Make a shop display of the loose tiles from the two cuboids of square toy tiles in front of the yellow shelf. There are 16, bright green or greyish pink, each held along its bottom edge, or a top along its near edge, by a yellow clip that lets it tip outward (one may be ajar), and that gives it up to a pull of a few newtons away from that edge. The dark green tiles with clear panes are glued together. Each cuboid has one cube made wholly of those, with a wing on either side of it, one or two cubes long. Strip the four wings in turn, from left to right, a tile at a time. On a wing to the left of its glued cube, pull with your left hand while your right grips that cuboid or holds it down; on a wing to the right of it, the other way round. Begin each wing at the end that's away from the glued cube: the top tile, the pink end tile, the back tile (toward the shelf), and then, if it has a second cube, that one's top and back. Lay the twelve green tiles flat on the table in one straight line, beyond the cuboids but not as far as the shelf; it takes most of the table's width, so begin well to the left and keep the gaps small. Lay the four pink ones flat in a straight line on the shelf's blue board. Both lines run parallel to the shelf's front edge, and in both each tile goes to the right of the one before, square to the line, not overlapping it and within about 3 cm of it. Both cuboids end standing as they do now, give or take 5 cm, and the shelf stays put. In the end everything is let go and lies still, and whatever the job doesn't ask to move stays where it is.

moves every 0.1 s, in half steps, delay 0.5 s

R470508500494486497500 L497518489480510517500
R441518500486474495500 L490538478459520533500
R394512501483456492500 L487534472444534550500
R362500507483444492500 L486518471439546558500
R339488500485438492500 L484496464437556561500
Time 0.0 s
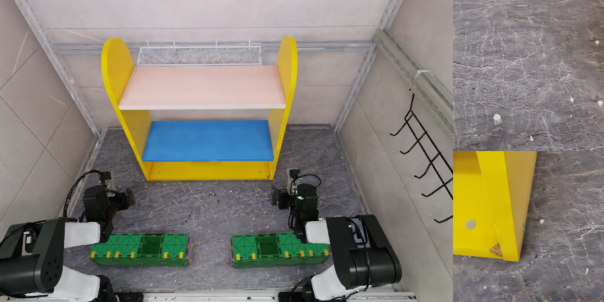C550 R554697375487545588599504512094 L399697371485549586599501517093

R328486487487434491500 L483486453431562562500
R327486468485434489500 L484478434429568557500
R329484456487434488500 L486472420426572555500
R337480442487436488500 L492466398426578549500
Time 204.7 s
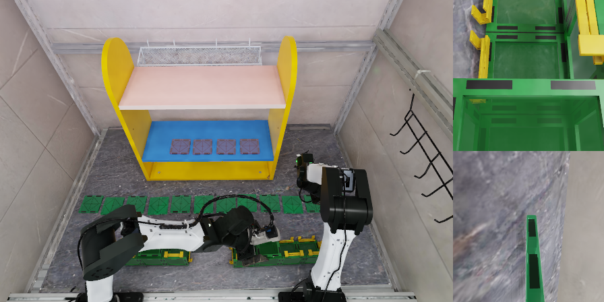C550 R606707367579561499561421501006 L531699319574568504505500400081

hold
hold
hold
hold
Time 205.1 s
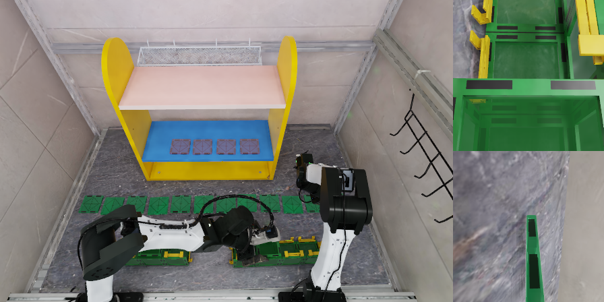C550 R606708367580560500560420500006 L531699319574568504505500400081

hold
R500500500499500501540 L500498500500498500514
R500500500499500501540 L500500500500498500514
R500500500499500501530 L500498503501498499510
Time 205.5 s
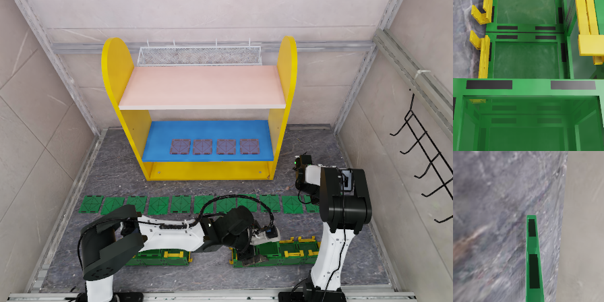C550 R606708367581558500558419500006 L531699319574568504505500400081

R500500500499500501505 L499496507
L500494508
L500494508
L499496510
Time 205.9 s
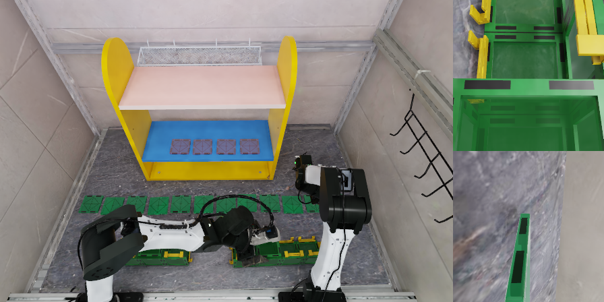C550 R606708367581558500558419500018 L531699318574568503505500400083

L500494508
L500496506
L499494504503500500500
R484486497500502500500 L492474503
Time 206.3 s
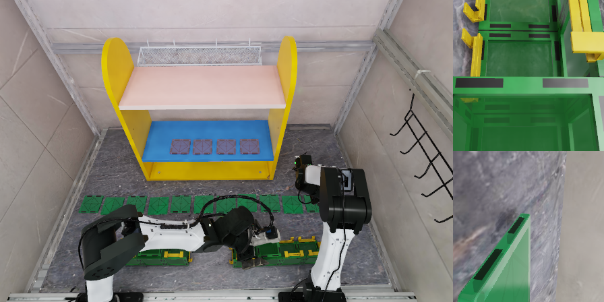C550 R606708367581558500558419500048 L531700318574568502504498400093

R471472490499504501500 L486454501499502501500
R460458488 L480442495499504504500
R454450485497502500500 L477434493
R453446468498510517500 L469428493497504503500
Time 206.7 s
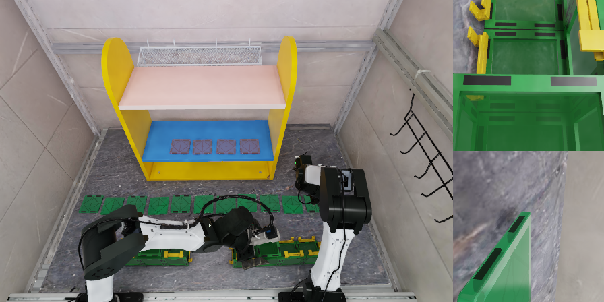C550 R606708366581558500558419501048 L531700318573568503505499400093

R452442454500516533500 L459428492
R466434407509538559500 L438412482
R475432361514558577500 L422396473500504500500
R465428336520570588500 L415400463501504499500
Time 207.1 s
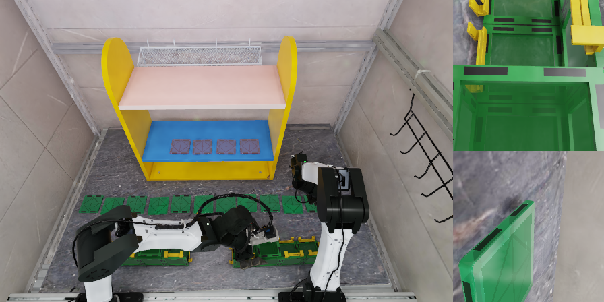C550 R603706366581558498558419502048 L530698318572569503505499400093

R449432324523576594500 L415414463500506497500
R420440336526570591500 L431446472500504500500
R403442350528566588500 L445468480499504501500
R402450376529556575500 L465492485496504504500
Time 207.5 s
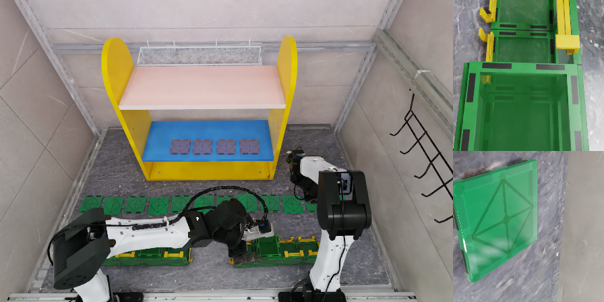C550 R596697360572569493569428496048 L523685317572569504506499400093

R407458397527548565500 L478502488496506504500
R424472429521532549500 L487504491496506504500
R442482450516522536500 L488504492497506503500
R459496474510512525500 L490502491497506503500
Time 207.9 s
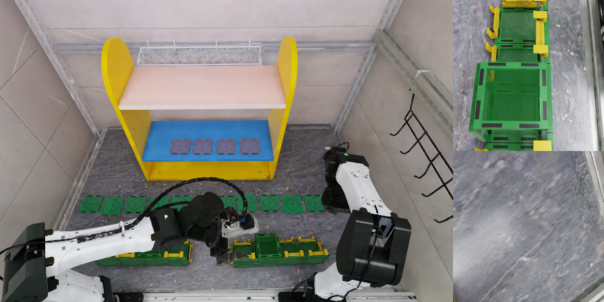C550 R596684339540591486581458460048 L514670314576564506507502400093

R470502486505508518500 L491500492
R476506494504504514500 L493498493
R480504495503502511500 L494496495
R481504497503500511500 L497494497
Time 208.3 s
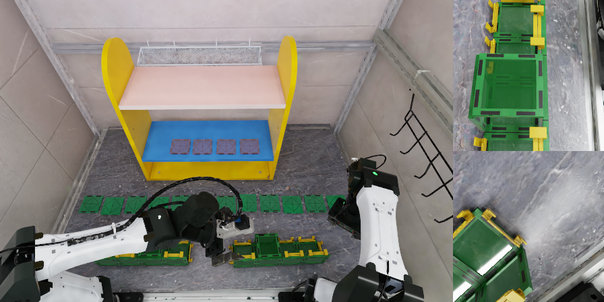C550 R586675321510599496574491434048 L511668313576565506507502400093

R481504497505500510500 L500496500
R486504498503500508500 L501498501
R491500498503500506500
hold
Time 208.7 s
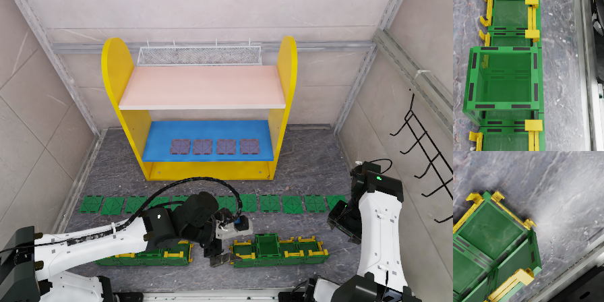C550 R584674319505600498572495430048 L510669312575566504505500400093

hold
hold
hold
hold
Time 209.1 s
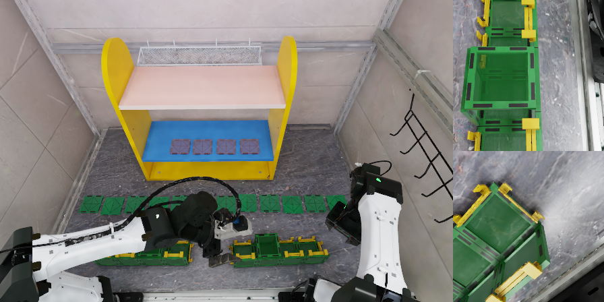C550 R582674319501600499572499430048 L509669311575566503504500400093

hold
hold
hold
hold
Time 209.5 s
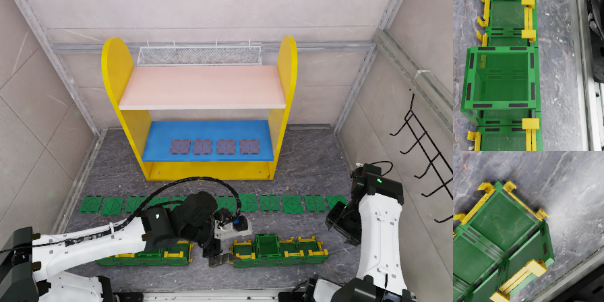C550 R581674319499600500571500430048 L509669311575566503504500400093

hold
hold
hold
hold
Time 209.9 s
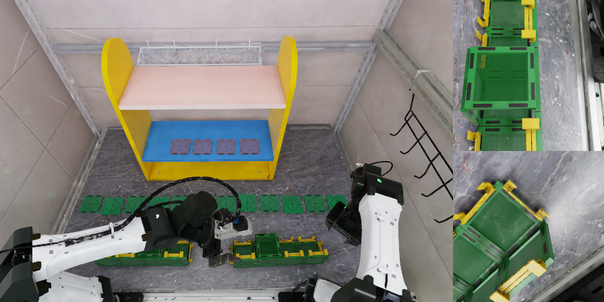C550 R581674319499600499571500430048 L509669311575566503504500400093

hold
hold
hold
hold
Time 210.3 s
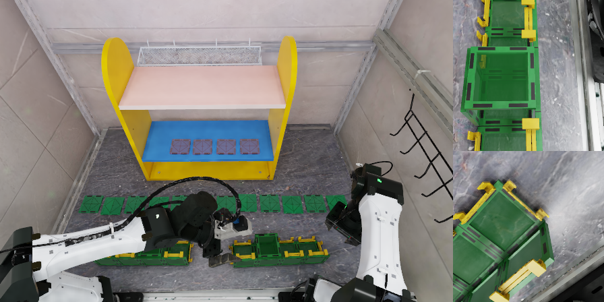C550 R581674319499600499572500430048 L509669311575566503504500400093

done
